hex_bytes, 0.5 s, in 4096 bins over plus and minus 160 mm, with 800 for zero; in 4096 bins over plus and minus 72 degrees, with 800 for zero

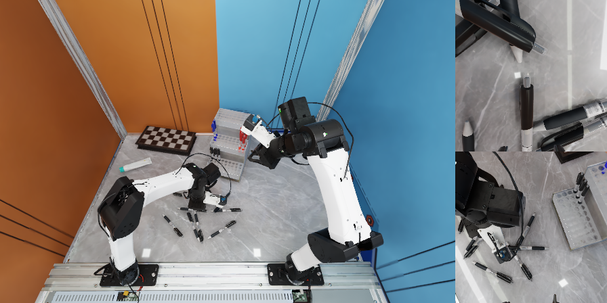R 81 481 390, -57 74 36, 56 3 83, 27. L -120 813 377, -4 100 -1, -12 -1 -99, 30. Camera 878, 0 76 65, 100 0 0

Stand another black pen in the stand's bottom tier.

800800800800800800B6080580A9A17FE7FC801AEA
